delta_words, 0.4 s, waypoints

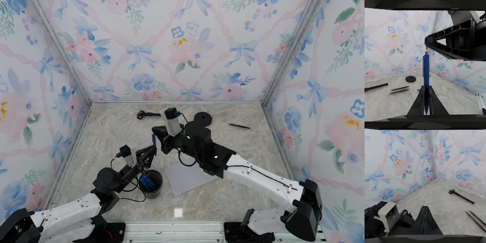R -88 529 389, -82 16 54, 57 22 80, 3. L -104 618 365, 68 -23 70, 67 -20 -72, 9. Camera 888, 1 78 63, 100 -1 0

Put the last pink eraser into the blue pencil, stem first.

R down 3 tipaway 0 close 3 L right 0 tipaway 0 close 9
